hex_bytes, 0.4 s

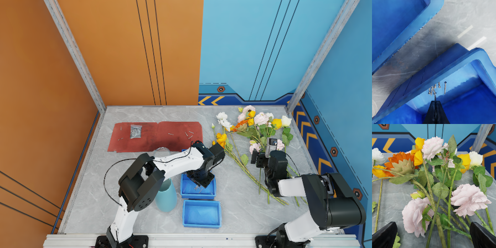R 370 817 499, 14 41 90, 99 -6 -13, 94. L 54 848 358, 1 100 1, 77 0 -64, 2. Camera 900, 0 77 63, 100 1 0

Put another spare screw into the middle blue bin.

80080080080080080000080A7FE7FE7F78137FFFFF
